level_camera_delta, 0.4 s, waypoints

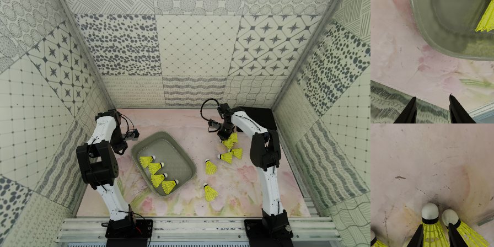R 235 830 574, 1 99 11, 57 -10 81, 32. L -347 771 446, -12 99 -9, 62 0 -79, 40. Camera 878, 0 77 63, 100 0 0

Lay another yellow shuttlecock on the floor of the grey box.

R497522499500499500499 L500500500499501500501
